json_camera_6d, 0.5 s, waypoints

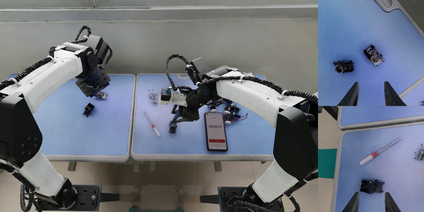R 58 38 679, -57 51 64, 1 -78 62, 37. L -242 -63 717, -17 28 95, 72 -62 31, 37. Camera 703, 0 -45 -89
{"right": {"position": [0.058, 0.038, 0.679], "rotation": [-0.819, -0.362, -0.445, 0.007, -0.782, 0.623], "gripper": 0.037}, "left": {"position": [-0.242, -0.063, 0.717], "rotation": [-0.674, -0.733, 0.091, 0.719, -0.621, 0.312], "gripper": 0.037}}

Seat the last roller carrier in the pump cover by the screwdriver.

{"right": {"position": [0.059, 0.038, 0.659], "rotation": [-0.809, -0.376, -0.452, 0.003, -0.771, 0.636], "gripper": 0.037}, "left": {"position": [-0.242, -0.063, 0.717], "rotation": [-0.674, -0.733, 0.093, 0.719, -0.621, 0.311], "gripper": 0.037}}
